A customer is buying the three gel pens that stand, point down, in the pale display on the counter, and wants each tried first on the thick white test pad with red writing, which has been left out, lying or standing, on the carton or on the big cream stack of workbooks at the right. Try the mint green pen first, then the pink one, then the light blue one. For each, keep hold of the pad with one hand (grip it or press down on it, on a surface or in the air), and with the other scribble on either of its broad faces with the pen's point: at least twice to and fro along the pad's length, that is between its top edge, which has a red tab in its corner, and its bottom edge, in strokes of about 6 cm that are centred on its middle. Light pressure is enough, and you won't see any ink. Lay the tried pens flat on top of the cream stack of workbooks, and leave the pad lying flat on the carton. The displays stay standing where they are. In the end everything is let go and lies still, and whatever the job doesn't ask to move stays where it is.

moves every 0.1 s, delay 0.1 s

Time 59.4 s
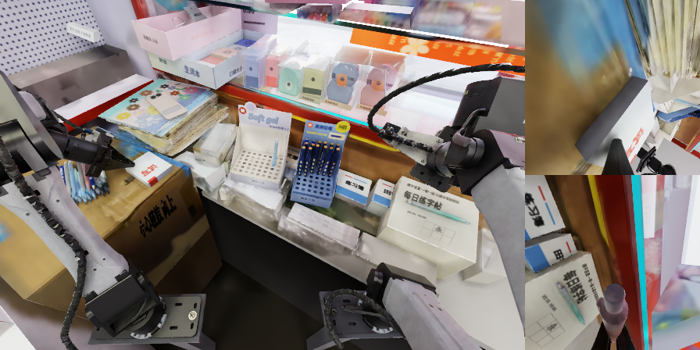C548 R591584332545563563545423545007 L410612364564571529562430536000

R544556463466502492493 L494517494494501504500
R538559467465500497493 L494517494494502504500
R526554479470498502493 L494517494494502504500
R519548488475498506493 L493517494494501504500
R512537495482498507493 L493517494494501504500
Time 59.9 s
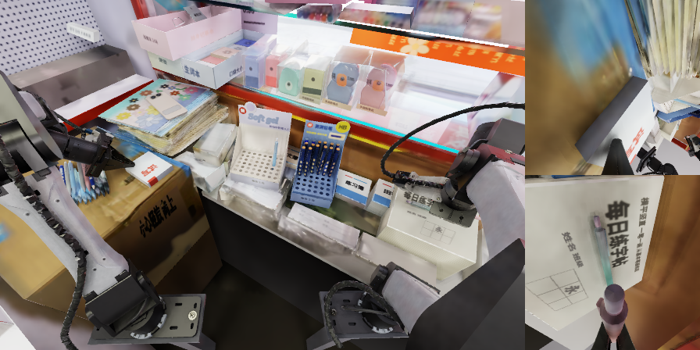C548 R606606319550581530546446571007 L410612364564571529562430536000

R509528498487499506493 L494517494494501504500
R506516499492499504493 L494517494494502504500
R505509500494500503493 L494517494494502504500
R505503500496500501493 L493517494494501504500
R505500500 L494517494494501504500
